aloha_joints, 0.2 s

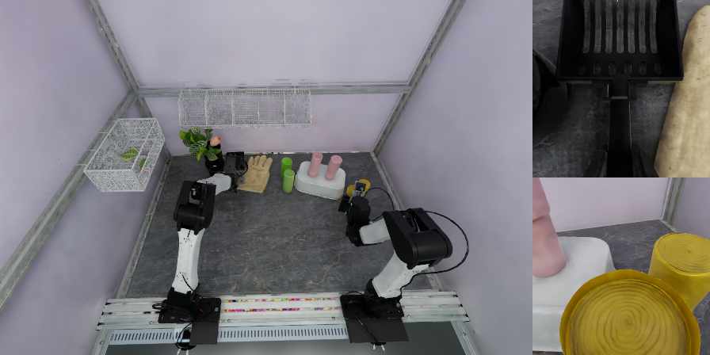R joints 5 100 24 56 21 7, 406 -323 92, 92 -26 -31, -27 -96 -1, 43. L joints -14 134 93 -7 -11 -13, 577 196 22, 68 3 -73, 6 -100 1, 21. Camera -118 53 870, 63 -1 -78, -2 -100 0
[-0.246, 2.335, 1.622, -0.131, -0.188, -0.231, 0.23, 0.095, 1.738, 0.421, 0.983, 0.358, 0.121, 0.47]

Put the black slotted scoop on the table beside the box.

[-0.242, 2.384, 1.645, -0.113, -0.178, -0.221, 0.00, 0.099, 1.772, 0.406, 1.005, 0.353, 0.122, 0.00]
